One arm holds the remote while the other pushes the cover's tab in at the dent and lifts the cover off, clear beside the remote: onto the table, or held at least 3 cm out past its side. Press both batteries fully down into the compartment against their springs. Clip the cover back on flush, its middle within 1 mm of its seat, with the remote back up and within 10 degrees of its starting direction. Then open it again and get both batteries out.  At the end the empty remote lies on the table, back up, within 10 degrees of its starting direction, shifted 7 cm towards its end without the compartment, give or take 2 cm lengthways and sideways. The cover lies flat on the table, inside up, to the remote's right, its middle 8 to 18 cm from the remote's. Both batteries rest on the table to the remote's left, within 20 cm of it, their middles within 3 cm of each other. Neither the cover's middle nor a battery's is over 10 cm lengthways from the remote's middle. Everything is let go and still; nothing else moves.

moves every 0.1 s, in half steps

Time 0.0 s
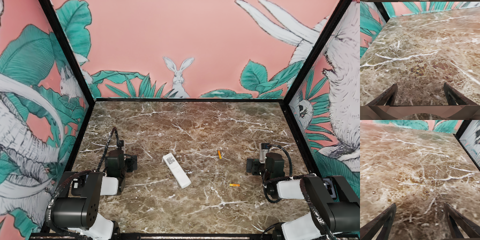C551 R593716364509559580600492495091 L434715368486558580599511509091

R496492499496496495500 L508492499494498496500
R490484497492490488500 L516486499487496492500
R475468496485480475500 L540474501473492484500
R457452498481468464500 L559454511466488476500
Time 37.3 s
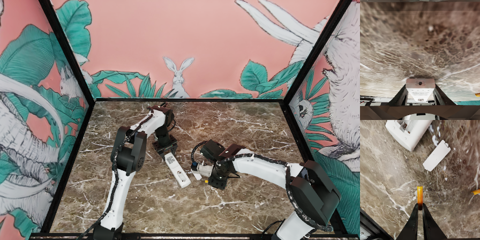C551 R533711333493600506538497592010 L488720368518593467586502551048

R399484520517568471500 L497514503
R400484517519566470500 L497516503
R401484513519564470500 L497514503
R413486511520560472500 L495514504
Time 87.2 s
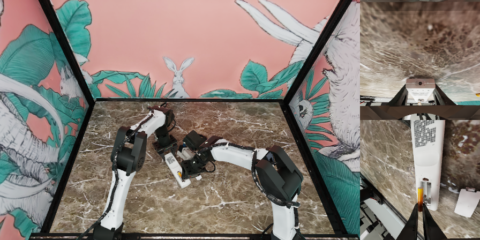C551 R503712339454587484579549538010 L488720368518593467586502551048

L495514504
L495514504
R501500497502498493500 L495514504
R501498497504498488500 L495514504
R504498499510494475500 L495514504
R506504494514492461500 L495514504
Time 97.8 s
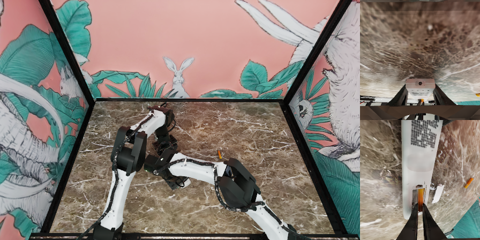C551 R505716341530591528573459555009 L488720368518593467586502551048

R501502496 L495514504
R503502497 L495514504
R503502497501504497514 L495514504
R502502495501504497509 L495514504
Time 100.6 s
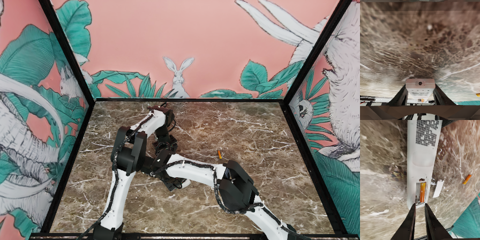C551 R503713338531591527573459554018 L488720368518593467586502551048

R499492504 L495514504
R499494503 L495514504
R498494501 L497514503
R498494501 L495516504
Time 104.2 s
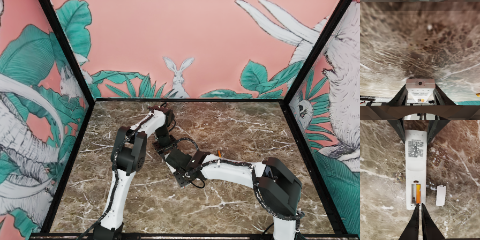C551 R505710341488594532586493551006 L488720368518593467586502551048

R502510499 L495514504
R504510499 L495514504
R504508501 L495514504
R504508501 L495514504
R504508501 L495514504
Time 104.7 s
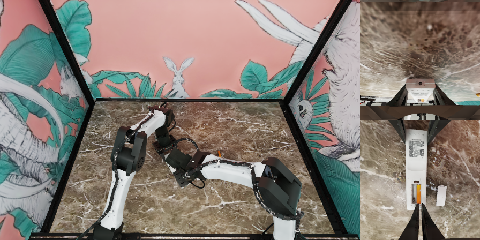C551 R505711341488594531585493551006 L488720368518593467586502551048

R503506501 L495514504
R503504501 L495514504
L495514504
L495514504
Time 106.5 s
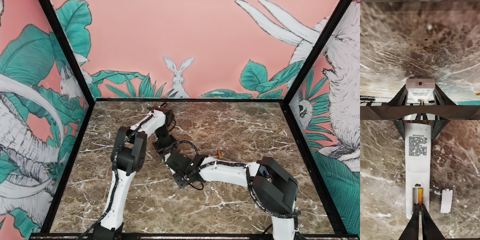C551 R504716342487594532586494551006 L488720368518593467586502551048

R502508499 L495514504
R502508499 L495514504
R502506499 L495514504
R502506499 L495514504
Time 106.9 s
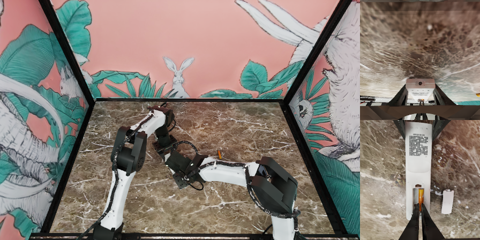C551 R504716341487594532586495551006 L488720368518593467586502551048

R502504499 L495514504
R502504499 L495514504
R502504499 L495514504
R502504499 L495514504
R502504499 L495514504
L495514504
R502504499 L495514504
R502504499 L495514504
R502504499 L495514504
R502500499 L495514504
R500498500 L495514504
R500490500 L495514504
R500484500 L495514504
R502474499 L495516504
R502466499 L495514504
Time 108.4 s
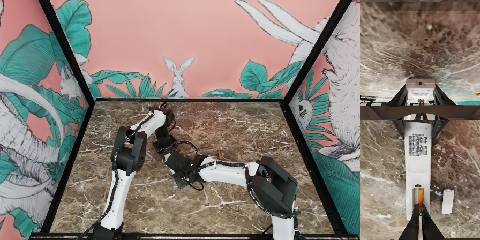C551 R504716341487594532586495551006 L488720368518593467586502551048

R502458499 L495514504
R500450500 L495514504
R511452513498502501500 L495514504
R522454526496506501500 L495514504
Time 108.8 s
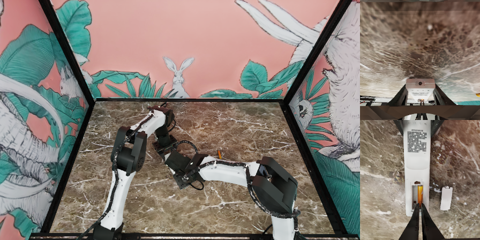C551 R505715341489595529586494551005 L488720368518593467586502551048

R549456551491514503508 L495514504
R579456574486524503508 L495514504
R612458599485532499511 L494516502
R616458597481532500506 L494514502
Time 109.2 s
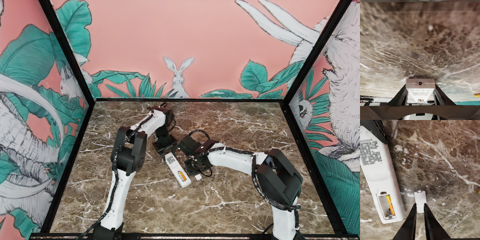C551 R520714353494597523594498535017 L488720368518593467585502552048

R603458589479526501509 L494514502
R597464585477524502506 L494516502
R595474579477522500508 L494514502
R597480572474524498505 L494514502
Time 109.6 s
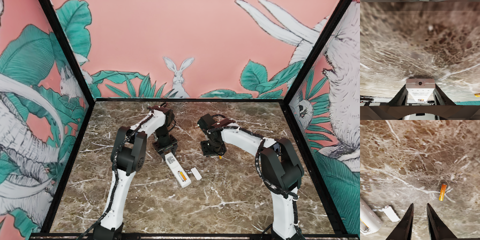C551 R536713368498599515598500518026 L488720368518593467585502552048

R580486555478518497505 L494514502
R563490542482512498500 L494516502
R536490513487504500500 L494514502
R511488501492496501500 L494514502
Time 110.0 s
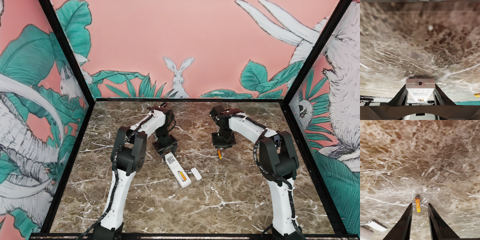C551 R550716377502600505600498504030 L488720368518593467585502552048

R497480497497494503500 L494514502
R492474501499494504500 L494514502
R492474503501494504500 L494514502
R492474503501494504500 L494514502
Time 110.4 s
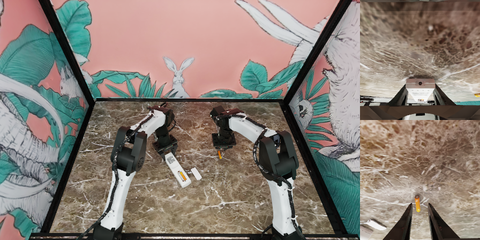C551 R550716377502600503600498504030 L488720368518593467585502552048

R493474504501494504500 L494514502
R493474504501494504500 L494514502
R493476504 L494514502
R496482501 L494514502
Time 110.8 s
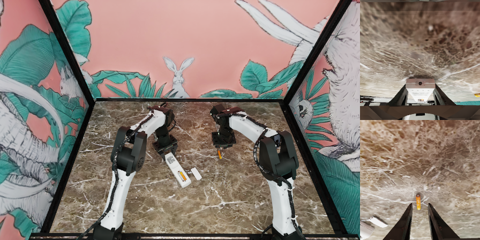C551 R550714377501600503600499506030 L488720368518593467585502552048

R499490498 L494514502
R499492498 L494514502
R499492503 L494514502
R499492503 L494514502
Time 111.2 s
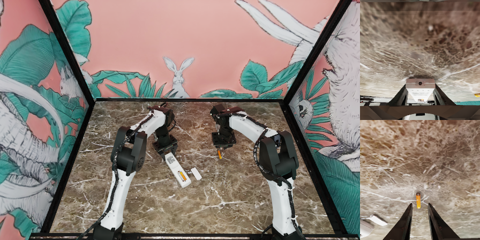C551 R550714377501600502600499507030 L488720368518593467585502552048

R499492504 L494514502
R499492503 L494514502
R499492503 L494514502
R499492503 L494514502
R499492503 L494514502
R499494503 L494514502
R499492503 L494514502
R501490504503498501500 L494514502
R504488507503494501500 L494514502
R504492507502492499500 L494514502
R503494503502490499500 L494514502
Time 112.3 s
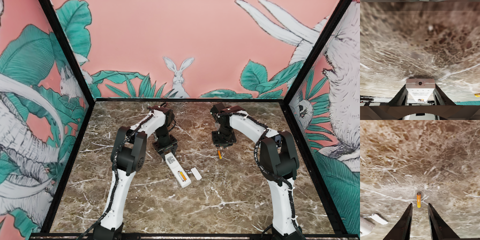C551 R549713378500600504600500509030 L488720368518593467585502552048

R501502497499492498500 L494514502
R499506496 L494514502
R501506496 L494514502
R501506496 L494514502
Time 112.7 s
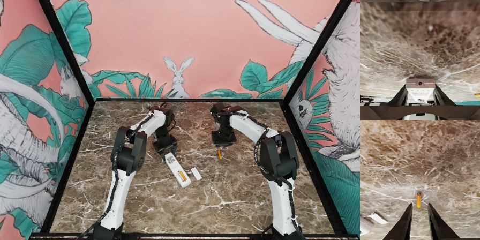C551 R549712378500600504599500511030 L488720368518593467585502552048

R501506496 L494514502
R501506496 L494514502
R501506496 L494514502
R501506496 L494514502
R501506496 L494514502
R501506496 L494514502
R501506496 L494514502
R501506496 L494514502
R501506496 L494514502
R501506496 L494514502
R501506496 L494514502
R501504497 L494514502
L494514502
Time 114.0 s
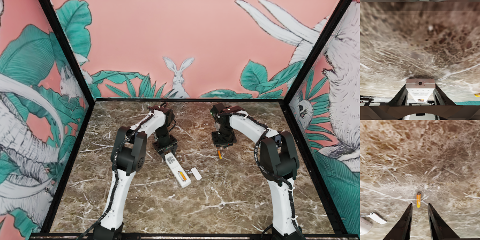C551 R549713377500600504599499512030 L488720368518593467585502552048

L494514502
L494514502
R500508500 L494514502
R500514500 L494516502
R497528499500500500496 L494514502
R496538501 L494514502
R494542502503500501495 L494514502
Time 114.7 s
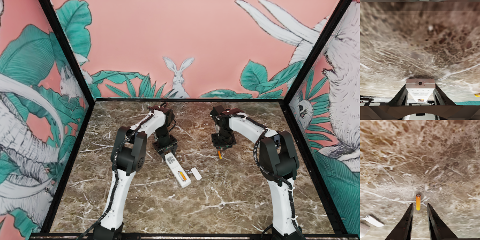C551 R550716376501600503599499512027 L488720368518593467585502552048

R494542506 L494514502
R494534508 L494514502
R493526509 L494514502
R494520508 L494514502
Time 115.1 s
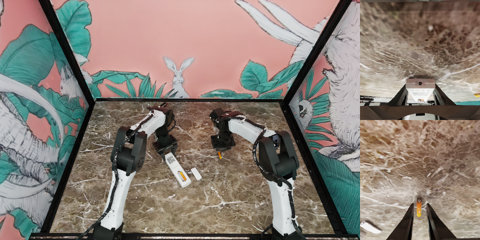C551 R549719377500600505599500512025 L488720368518593467585502552048

R497518503 L494514502
R498518501 L494514502
R500518500 L494514502
R500518500 L494514502
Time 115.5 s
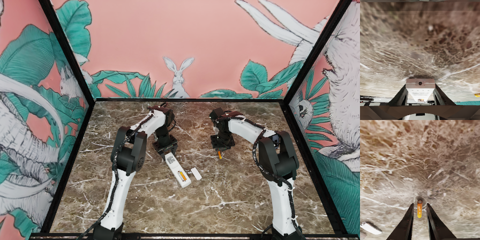C551 R549719377499600506599500512025 L488720368518593467585502552048

R500518500 L494514502
R499516498 L494514502
R499512498 L494514502
R500504500 L494514502
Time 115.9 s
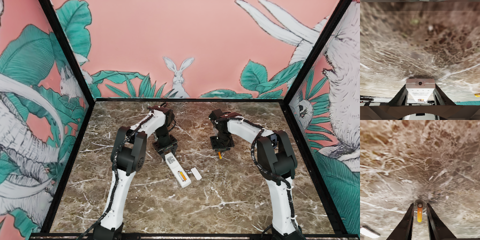C551 R549721377500600504599500512025 L488720368518593467585502552048

L494514502
L494514502
L494514502
L494514502
R500498500500500500495 L494514502
R500498500500500500495 L494514502
R500488500500500500490 L494514502
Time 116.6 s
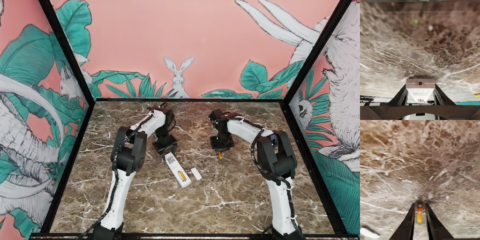C551 R549721377500600504599500512019 L488720368518593467585502552048

R500478500500500500490 L494514502
R496468499501500502492 L494514502
R491456499501498504494 L494514502
R474440492506492506495 L494514502
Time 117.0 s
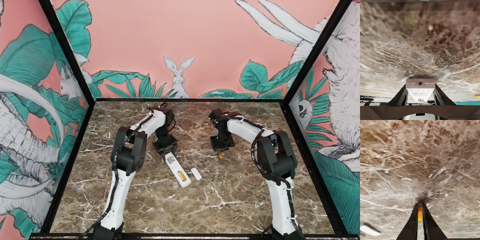C551 R549720376501600503599499512009 L488720368518593467585502552048

R459426485510488509495 L494514502
R433422470513482514495 L494514502
R415420462519478519495 L494514502
R403436453520474521505 L494514502
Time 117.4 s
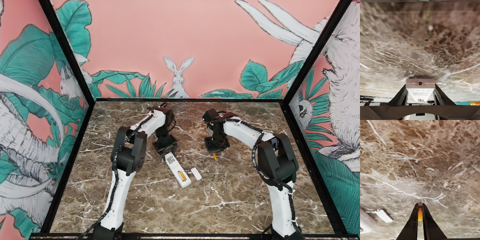C551 R539714371496600506598503522009 L488720368518593467585502552048

R396456449520474523500 L494514502
R391468453523476524500 L494514502
R390470458525476523500 L494514502
R388464463528478526500 L494514502
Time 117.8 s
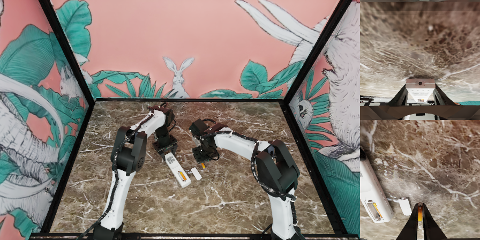C551 R522714360488599510593508537010 L488720368518593467585502552048

R383458468531478528500 L494514502
R386458470531480528500 L494514502
R386458471533480527500 L494514502
R406462479529484524500 L494514502
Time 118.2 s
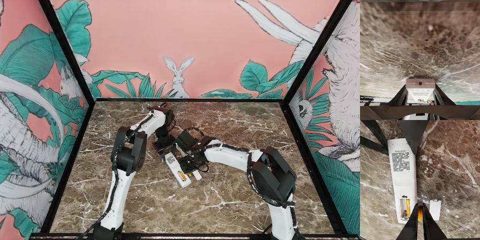C551 R507714351479596516587511549010 L488720368518593467585502552048

R422466489527490522500 L494514502
R438468498520494523500 L495516504
R440470497515494525500 L497516503
R442468497510494524500 L497514503
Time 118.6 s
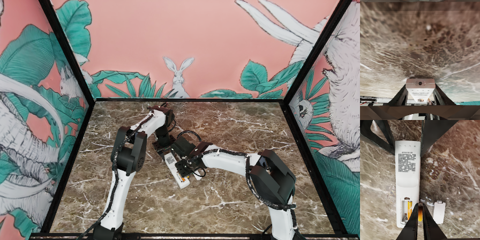C551 R504715350480595524585505552009 L488720367517593467587502549048

R446466497508494525500 L498514505
R446466497507494525500 L499514504
R446466497507494525500 L499516504
R446464497507494525500 L498514505
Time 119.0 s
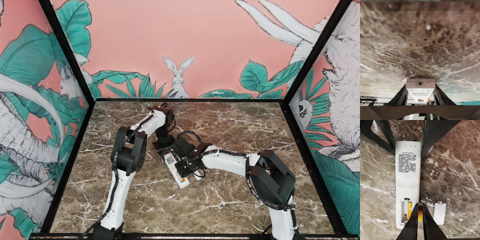C551 R504715350479595524585505552009 L487720367517593467588502548048

R448464497506494523500 L499514504
R453466499504496524500 L500514506501494504490
R458466502503496522500 L502514506501490502490
R463470504503498520500 L504514507501488502490
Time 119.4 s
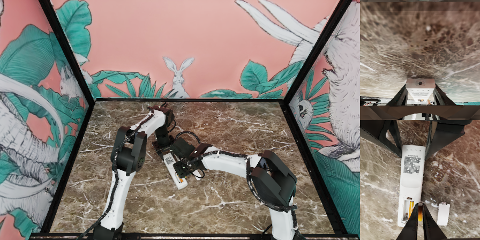C551 R500713350474593525584509553009 L487720367515593467589502545048

R470478504503498516500 L506514506501486502490
R489494504 L506514506501488502490
R528508520502506489500 L504516507501492502490
R545514527504510482500 L504516507502494499490
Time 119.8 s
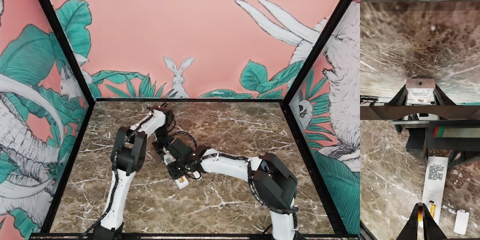C551 R492709347461589523579520557009 L487720367515593467588503548048

R545514525504508482500 L504514507502494499490
R535512515505506484500 L504514507
R524510509504502486500 L504514507
R513506502503500490500 L504514507
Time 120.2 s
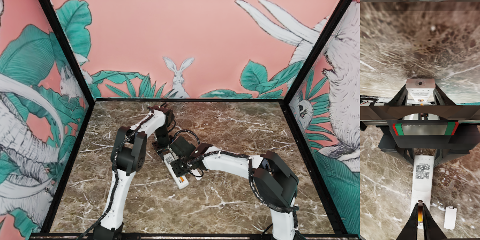C551 R497710350467591525583515554009 L487720367515593467588503548048

R504504501 L504514507
L504516507
L504516507
R497504499 L504514507
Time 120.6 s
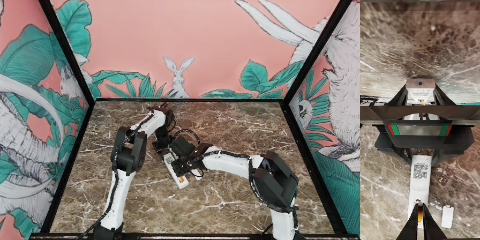C551 R497710350469591526583513554010 L487720367515593467588503548048

R497504497 L504514507
R497504497 L504516507
R497504497 L504514507
R497504497 L504514507
R497504499 L504514507
R497504499 L504514507
R500504500 L504514507
R495506498498502501500 L504514507
R490508495497504503500 L504514507
R485508493497506503500 L504514507
R481506494498506505500 L504514507
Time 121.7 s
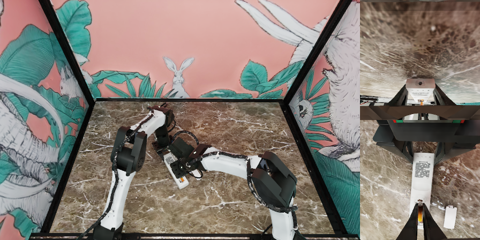C551 R496712349469592525583513554010 L487720367515593467588503548048

R484504497499506504500 L504514507
R488504502501506504500 L504514507
R493502504501504504500 L504514507
R496500506 L504516507
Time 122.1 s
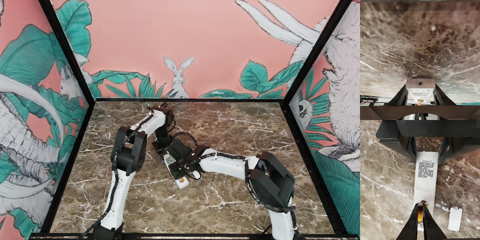C551 R495712348469592525583514554010 L487720367515593467587503548048

R498500507 L504514507
R498502505 L504514507
R499502504 L504514507
R499502504 L504514507
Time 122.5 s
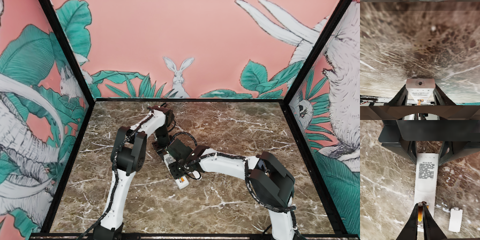C551 R494712348468591526583514553010 L487720367515593467587503548048

R501502504 L504514507
R503502501 L504514507
R503502501 L504514507
R504502501 L504514507
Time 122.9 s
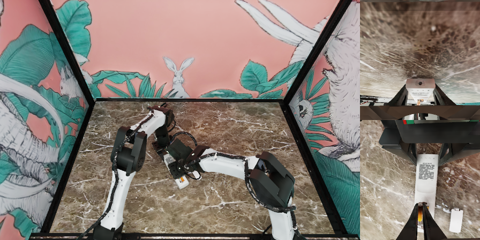C551 R494712348468591526584515553010 L487720367515593467587503548048

R504502501 L504514507
R504502501 L504514507
R504502501 L504514507
R504506499 L504514507
R502508499 L504514507
R503512497 L504514507
R503516497 L504514507
R505518496 L504514507
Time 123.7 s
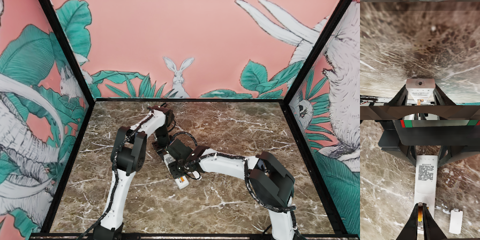C551 R494712349468591527584514553010 L487720367515593467587503548048

R504518494 L504514507
R504516492 L504514507
R502512493 L504514507
R502508493 L504514507
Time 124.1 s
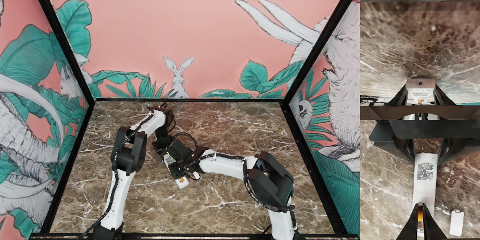C551 R495714349468591527584514552010 L487720367515593467587503548048

R502508493 L504514507
R502508493 L504514507
R502506493 L504514507
R501502496 L504514507
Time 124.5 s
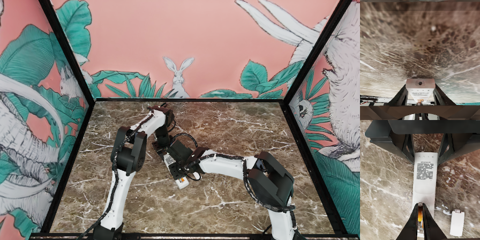C551 R495715348468591526584514552010 L487720367515593467587503548048

R501502496 L504514507
R499502496 L504514507
L504514507
L504514507
L504514507
L504514507
R501502497 L504514507
R502502495 L504514507
R504502492 L504514507
R505500490 L504514507
R506500487496500499500 L504514507
R507502485492500496500 L504514507
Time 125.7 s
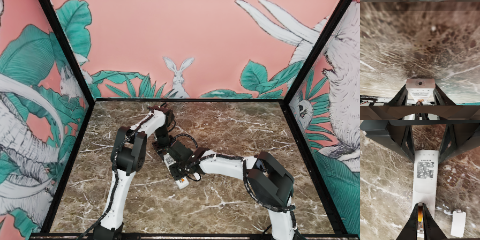C551 R495715348468591526584514552010 L487720367515593467587503548048

R509504482490500495500 L504514507
R509504484487500492500 L504514507
R509504484484498491500 L504514507
R507504489487498492500 L504514507
